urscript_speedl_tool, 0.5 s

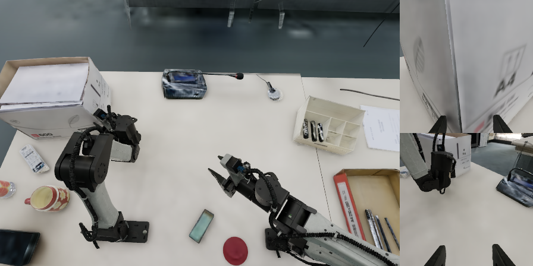R 51 615 149, -74 27 61, 63 0 77, 46. L -405 740 367, -85 11 51, 51 0 86, 45. Camera 835, 0 92 38, 100 0 0

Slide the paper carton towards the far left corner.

speedl(in_tool([0.000, 0.000, 0.000, 0.00, 0.00, 0.00]), a=5) # right
rq_move(130) # right
speedl(in_tool([0.001, 0.002, 0.010, 0.00, -0.01, 0.00]), a=5) # left
rq_move(138) # left
